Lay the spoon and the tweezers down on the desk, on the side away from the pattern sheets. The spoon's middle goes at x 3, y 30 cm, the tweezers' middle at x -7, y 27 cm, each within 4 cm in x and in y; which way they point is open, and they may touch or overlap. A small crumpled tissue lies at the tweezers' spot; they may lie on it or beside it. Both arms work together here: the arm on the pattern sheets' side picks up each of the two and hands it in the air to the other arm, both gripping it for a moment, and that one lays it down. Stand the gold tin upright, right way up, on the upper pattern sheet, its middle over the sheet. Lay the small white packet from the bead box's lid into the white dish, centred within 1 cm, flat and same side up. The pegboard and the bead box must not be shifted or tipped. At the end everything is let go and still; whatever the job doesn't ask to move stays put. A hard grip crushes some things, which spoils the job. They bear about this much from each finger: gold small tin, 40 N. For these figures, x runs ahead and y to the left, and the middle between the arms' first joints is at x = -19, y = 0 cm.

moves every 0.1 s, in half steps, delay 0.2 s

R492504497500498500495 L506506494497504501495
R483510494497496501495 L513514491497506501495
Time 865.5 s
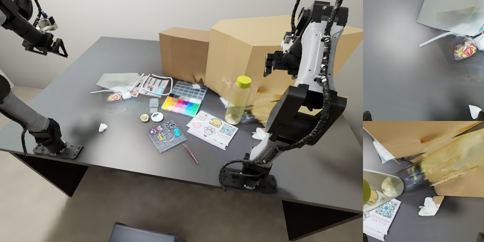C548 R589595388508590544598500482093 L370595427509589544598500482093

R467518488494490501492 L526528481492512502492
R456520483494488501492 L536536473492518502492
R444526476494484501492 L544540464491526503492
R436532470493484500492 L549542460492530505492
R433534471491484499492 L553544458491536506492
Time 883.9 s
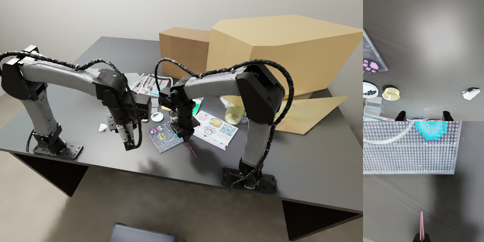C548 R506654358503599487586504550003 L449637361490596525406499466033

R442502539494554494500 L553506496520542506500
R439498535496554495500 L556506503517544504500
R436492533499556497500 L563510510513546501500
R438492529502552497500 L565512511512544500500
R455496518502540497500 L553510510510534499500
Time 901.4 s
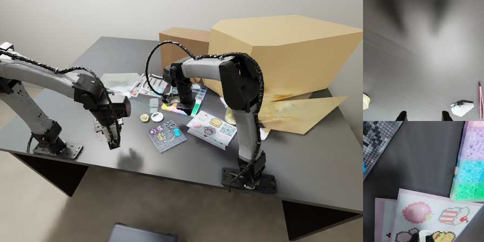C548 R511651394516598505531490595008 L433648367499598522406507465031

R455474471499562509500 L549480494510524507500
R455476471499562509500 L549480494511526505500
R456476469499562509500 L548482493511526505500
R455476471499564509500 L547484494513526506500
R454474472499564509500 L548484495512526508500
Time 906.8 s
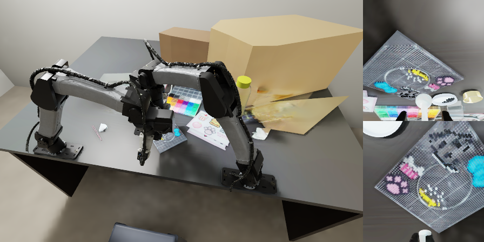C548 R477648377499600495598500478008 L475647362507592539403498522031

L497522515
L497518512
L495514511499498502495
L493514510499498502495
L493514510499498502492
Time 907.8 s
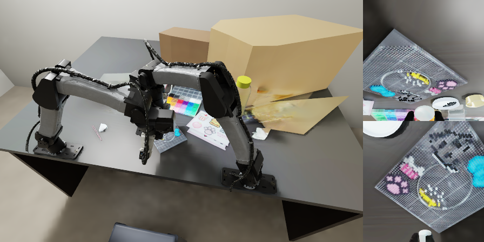C548 R477648377499600495598500478008 L475650365507592539402498522017

L501500498500500500494
L503500499501500498495
L504500498499500497495
L504500498499500497495
L503500499499500497495
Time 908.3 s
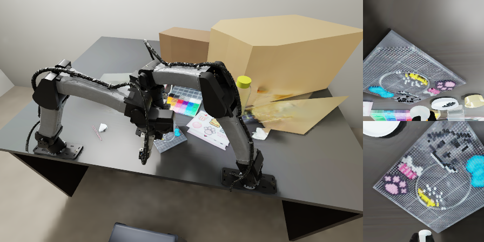C548 R477648377499600494598500478008 L475650365506592539402497522007

L503498499500500500506
hold
hold
L503498499
L503498499
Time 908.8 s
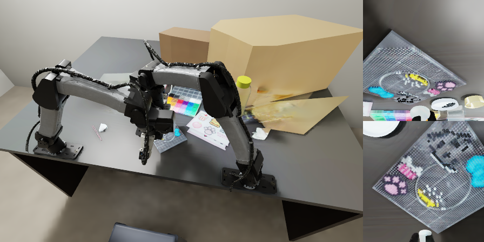C548 R477648377499600494598499478008 L475651365506592539402497521007

L503498499
L503498499
L503498499
L503498499
L503498499
L503498499
L503498499
L503498499
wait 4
R499498502500500500523
R499498502500500500523
R500500500500500500514
R505502496 L493502500
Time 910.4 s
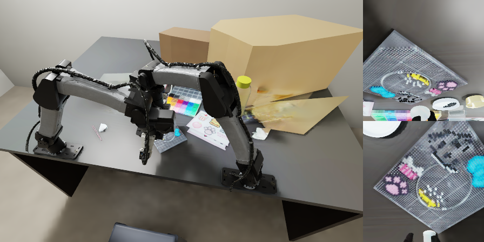C548 R477648377498600495598500478023 L476650364507592539402498522008

R505502496 L493502500
R505502496 L493502500
R505502496 L493502500
R507502497 L493502500
R506494502 L493502500
R507484504 L493502500
R509466515 L494502501
R511452524 L494502501
R523452541505498496500 L490504493
R541460555509498494500 L488504485500496500500
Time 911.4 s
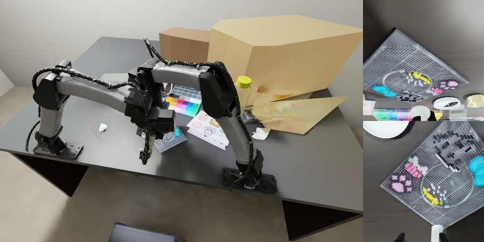C548 R475645378497600495598502479029 L476650364507592539403498522008

R558480566516498489500 L467506488497486501500
R564492574526496486500 L451504492497478501500
R566498578533496486500 L433498504496468500500
R563494583540494490500 L427480517494462494500
R558478590547494494537 L427468529493458488500
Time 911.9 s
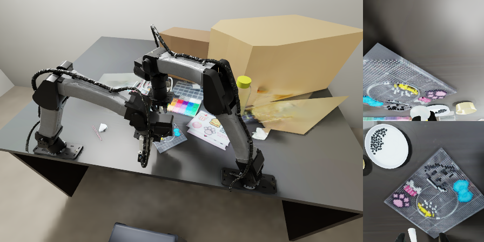C548 R482642388501600501598499478029 L470654364500592539401494515008

R554466597552494498537 L427468536491454487500
R551462602553494499518 L429474544492452490500
R551468602552494498500 L427482543491454492500
R550470604552496498500 L426484540493456493500
R549470605552496498500 L425484539491458492500
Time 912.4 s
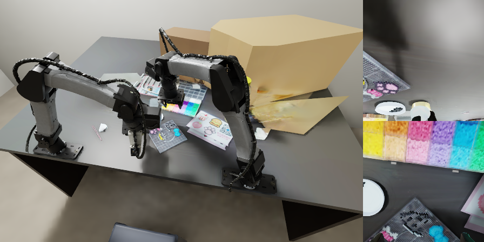C548 R492645399507598518598496481066 L457652369493593537400495493008

R546466606552496498500 L429482540492458490500
R543462606553496499500 L431484541492460490500
R542458608553496499500 L432486542492460490500
R542458608552496498500 L432488542492462490500
R541454610550496499500 L433488540493462488500
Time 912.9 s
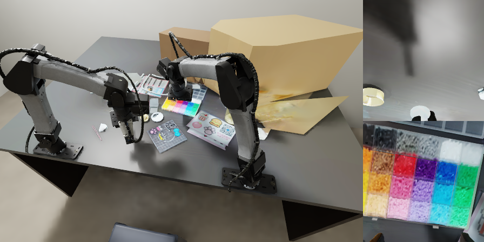C548 R504648415511591539598496483066 L440651380484594529407496464008

R541452610550496499500 L436488540493464488500
R539452609550498499500 L438490541494466487500
R537450609550498499500 L440492542494466487500
R537452609550498499500 L440494542494468487500
R538462608549498498500 L441496543494470487500
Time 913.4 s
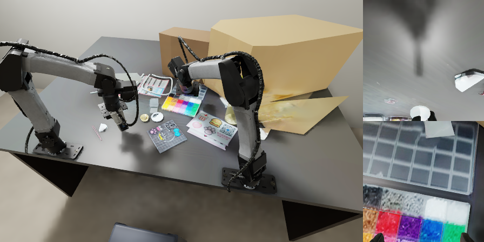C548 R512650432511582557599497485066 L425650390480596521419496441008

R540480604545498496500 L442504541494470487500
R535492597541500496500 L448508540497474486500
R525496576534500496500 L467508526499484487500
R519498562528500497500 L480512520499490487500
R516496553527500498500 L486514517499494487500
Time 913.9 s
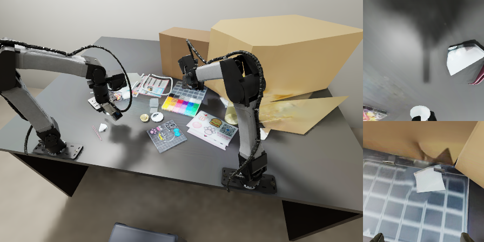C548 R519650448511569572599499487066 L411651399478597513436496423008

R516498549526502500500 L485518519500492488500
R521502542522502500500 L488516518500494488500
R516496534519504500500 L497508512502498489500
R512492529516504501500 L503508509502500489500
R509492523516504501500 L506510506501502491500
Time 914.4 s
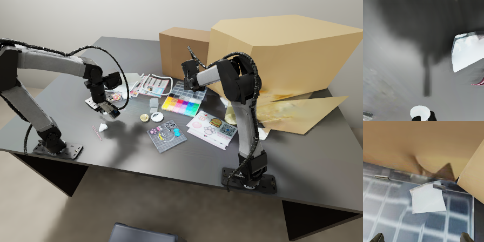C548 R521654454511563577599498488066 L406655402479597510442496419008

R510496521514504500500 L501514506501500491500
R511502519513504501500 L501516506502500494500
R512504518512504500500 L501516506502500494500
R515502517512504500500 L502514504502500494500
R514494516512504500500 L502512504
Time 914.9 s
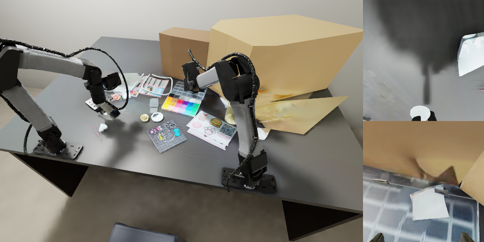C548 R521656456510560579599499489066 L406657403481598510443497418008

R514490516512504500500 L503508502
R512486515512504500500 L503506502
R512488515511504502500 L502506501
R513488513509504501500 L502506501
R511490512509504501500 L500506500
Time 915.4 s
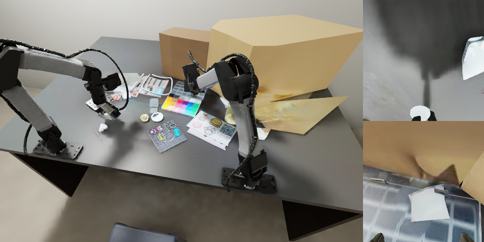C548 R521657456510560580599499489066 L406658404482598511443499418008

R510490511507504500500
R507494507506504499500
R502496504
hold
hold
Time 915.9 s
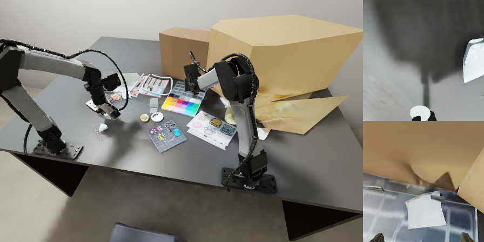C548 R522656458511557582599499487066 L406659404483598510443499418008

hold
hold
hold
R502502508500502500500
R505502518500504500500
R511504535499510502500 L500504500
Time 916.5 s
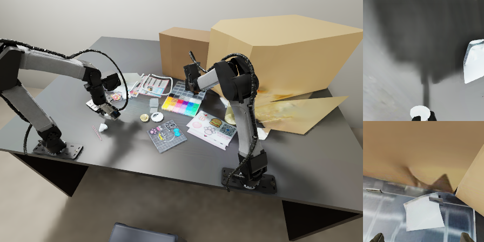C548 R523656458512556582599499486066 L406659404483598510443499418008

R517498551501514503500 L500510500
R521504552501516503500 L500516500
R522514540499516502500 L502520501
R517520525497512501500 L503518502
R507524512497508501500 L505518503
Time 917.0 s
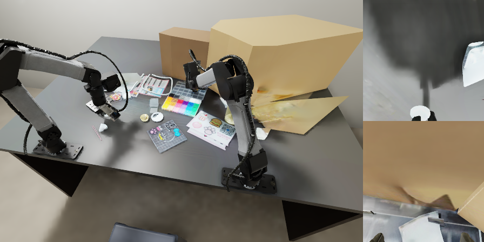C548 R524658466516555582598499481066 L406661403483598510443499418008

R501518506498506503500 L505518503
R497510505500504504500 L503520502
R494506506502504504500 L502518501
R494498506504504505500 L502514501
R491500506504504505500 L502514501
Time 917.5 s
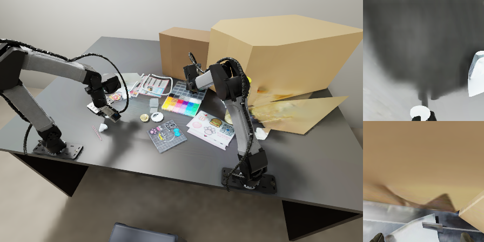C548 R526664467520557580597497478066 L406663404484598511443500418008

R491502506504502505500 L500516500
R490506505 L500516500
R491506503 L500514500
R490506501 L502510501
R491506499 L500508500
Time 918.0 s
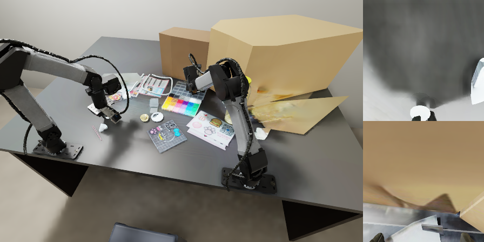C548 R526665468521556580597498477066 L406664404484598511443500418008

R491506499 L500508500
R491506499 L498508499
R491506499 L498506499
R491506499
R492504497
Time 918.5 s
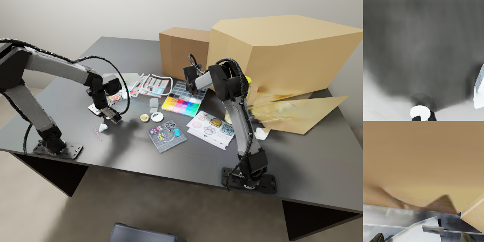C548 R526665468521555581597498476066 L406665404484598511443500418008

R494504498
R495504497
R497504498
R498504496
R499504497
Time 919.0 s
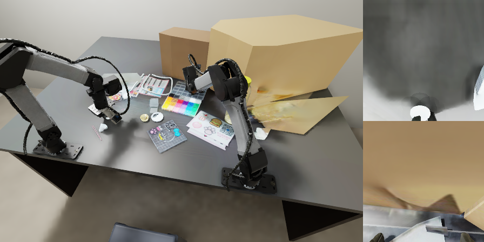C548 R525665468521555581597500476066 L406666404484598510443499418007

R499504497
R499504497
R499504497
R499504497
R499504497
R499504497
R499504497
R499504497
R501502498
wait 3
R501502498498500499495 L500500500500502500517
R501502498498500499495 L500500500500500500517
R501502498498500499492 L500500500500500500510
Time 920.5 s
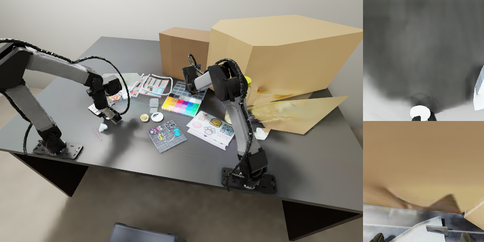C548 R525665468520555581597499476065 L406666404484598510443499418010

R502502497498502499492
R504504498498502499492
R506504499498502499492
R507502497498502499492
R506502499500502500495
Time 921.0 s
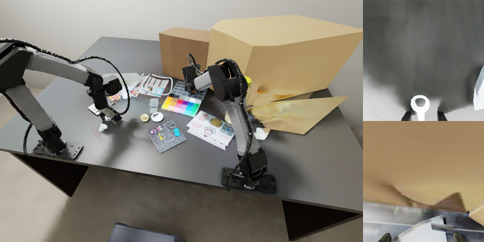C548 R524665468519556581597500477053 L406666404484598510443499418023

R507504500500502500495
R506504499500502500506
R506502499
R504502498 L500490500502500497500
R504502498 L500480500503500495500
R504502498 L502458501508500491500
R504502498 L502438501513500487500
R502492497 L511422498511496479500
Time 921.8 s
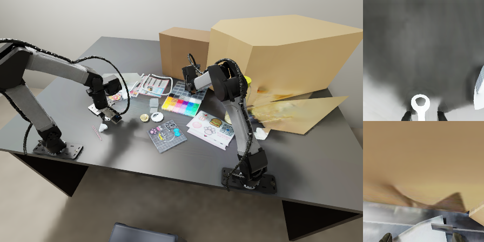C548 R524665468519556580597500477052 L406665404484598511443500418023

R501482498503502499500 L519418496509492475500
R501462498506502502500 L542436494498482470500
R504440498509502504500 L562452492488472464500
R504412500513502506500 L563470491484470466535
R501384506519500507500 L557482489483474470535
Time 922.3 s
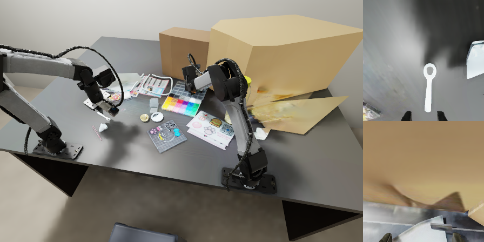C548 R524665467520556580597500477052 L409654404496599516447511416023

R494356513527500510500 L549488491483476475517
R488332518534500514500 L549488494486478474500
R486346525534500514500 L542484501492484478500
R479358503532496513500 L544484502494484477500
R470372480527492513500 L549484505494482477500
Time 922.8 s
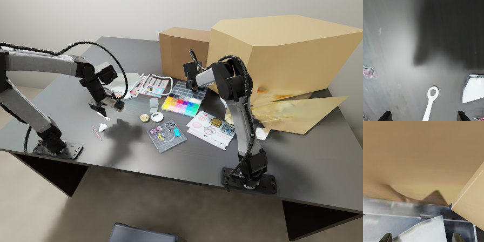C548 R526659464520558579597499476052 L415653401507600506460509409058

R459382457524486511500 L553482506493482474500
R445378453526484512500 L557482508494480472500
R442380450525482514500 L557480508493480470500
R442390450525480514500 L558480509493480470500
R443400449522480514500 L557482508493482470500
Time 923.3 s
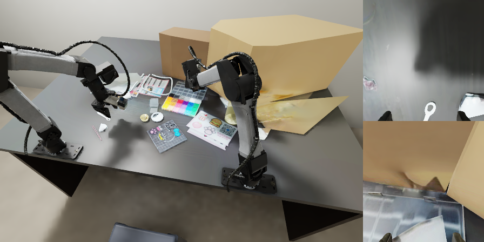C548 R522650454515556581598500482052 L421653400516599501470506405058

R441408448522480514500 L557484508493482470500
R437410450522480514500 L555484507493482470500
R437412447522480514500 L552486505493480470500
R434412450521478516500 L548490503493482470500
R434416450521478516500 L547490502495482471500
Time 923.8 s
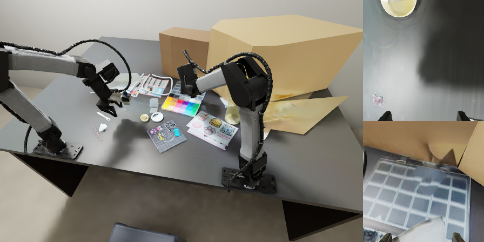C548 R514647438507558581600499493052 L428652401529596499481505402058

R432420451519478515500 L550486504496482469500
R430426450517478514500 L551480506497482467500
R428430449516478515500 L552478508497484467500
R428434449515478514500 L553474506500484467500
R427438451515478514500 L555472507501484465500
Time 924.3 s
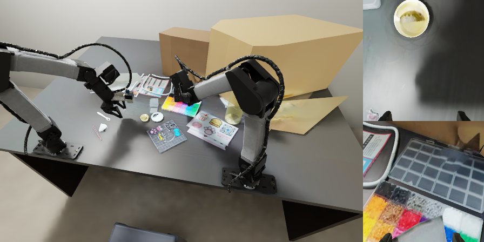C548 R504645424496559581600498507052 L432654400539592499493502400058

R424442451515476514500 L553472506501484465500
R423446453515476514500 L555470507502486463500
R422448455514476516500 L558468506505486463500
R420450458514476516500 L558470506505486463500
R417454459514476516500 L557470508505488463500
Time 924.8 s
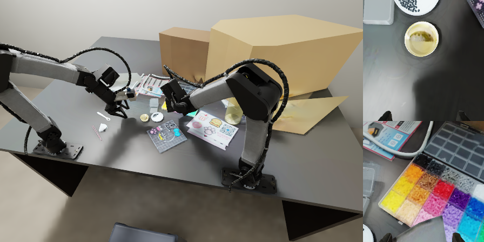C548 R493647410485561578597496522052 L437655401550587502505499400058

R418468461514476516500 L556470510507488464500
R422478466512478518500 L555472511507488464500
R437478483512484518500 L549470508508492469500
R445484493512488518500 L544474509508494472500
R450482501514490519500 L540476509506496475500
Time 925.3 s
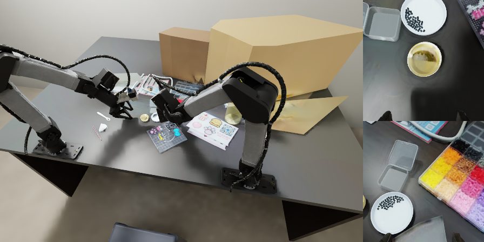C548 R483651399476562574593495535052 L442656401560580506513498401058

R450482501514490519500 L535482508507496478500
R448480502513490520500 L532484506505498482500
R452468507513492520500 L528484504505500484500
R455464511515492521500 L527484503505500484500
R457464511515494521500 L525486502504500486500
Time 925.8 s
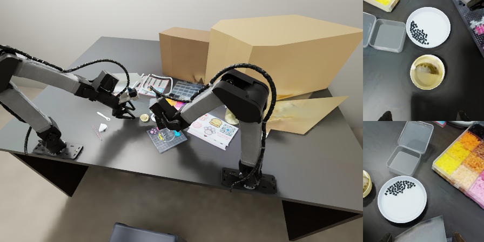C548 R481657396474563573592493539052 L445657402565575510517498401058

R460468510513494520500 L523488501505502489500
R460470510511494519500 L522490502505502489500
R462468511513494520500 L522490502505502489500
R459466512513494520500 L521488501505502489500
R460462510513494520500 L521486501505502489500
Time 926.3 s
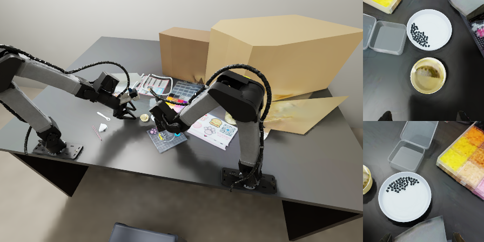C548 R480660396473563573592494540052 L446657402566574510518498402058

R459458512511494519500 L521482501505502489500
R461454513511494519500 L521482501505502489500
R461454513511494519500 L519484500505502489500
R461454513511494519500 L519484500504502491500
R462454514511494519500 L516486501504502491500
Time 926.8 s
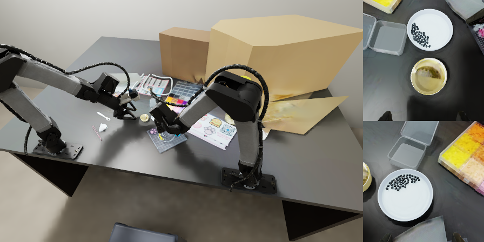C548 R480662395472563573592494540052 L446658402566574511518498402058

R465456513512496518500 L512488500503502492500
R469460511511498516500 L509492501
R476466508509498513500 L503496499
R484474506506500509500
R492484505
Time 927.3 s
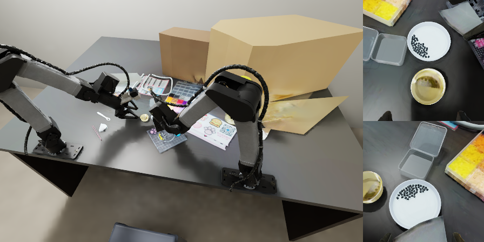C548 R477659396468559574591497541051 L448656402570571512517499401058

R498490503
R502494501
R502496501
R502496501
R503496499
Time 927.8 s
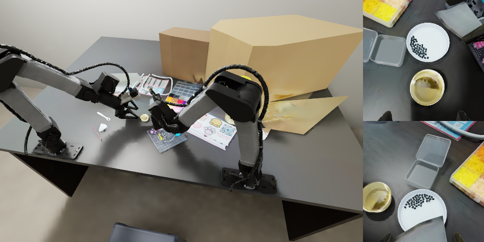C548 R474657397466556575591499542051 L448656402570570511517499401058

R502496501
R503496499
R504496500
R504498500
R504498500
hold
R504502500
R503504499
R503504499
R503504499
hold
R497504508
R491506518
R485512531
R479520536
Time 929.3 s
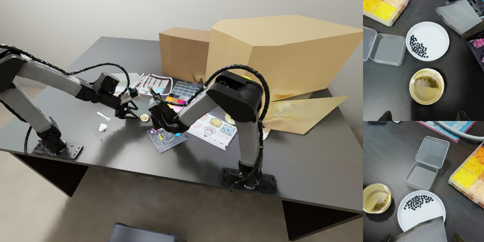C548 R474656397466556576591499542051 L448656402570570511517499401058

R487534535496498495500
R490544527494496494500
R488542518495494497500
R485540516497494498500
R486538515497494498500
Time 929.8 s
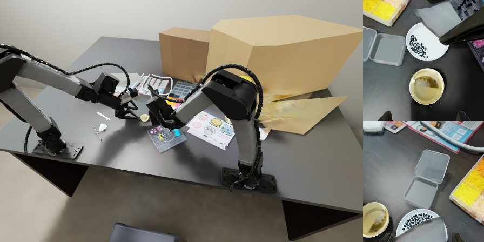C548 R472655403467555577592499540051 L448656402570570511517499401058

R487530513
R488528511
R489532510
R489536510
R492534509
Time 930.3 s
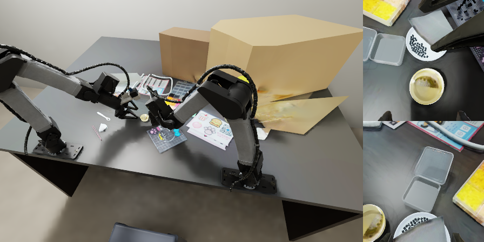C548 R471658404467556576591498541051 L448656402570570511517499401058

R493526507
R491520506
R491520506
R491520506
R492520505
